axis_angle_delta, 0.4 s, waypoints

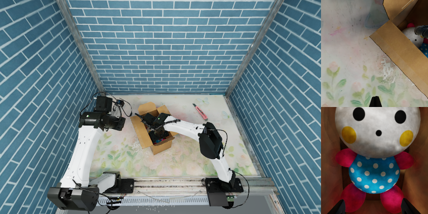R 263 67 89, 15 5 -99, 45 -89 2, 65. L 263 272 268, 49 -16 -86, -30 -95 0, 0. Camera -131 62 880, 64 -1 -77, -1 -100 1

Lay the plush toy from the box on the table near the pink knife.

right position: 0.6 0.1 -6.1; rotation: 0.35 0.38 -0.86 0.8; gripper: 7.8
left position: 0.0 0.0 0.1
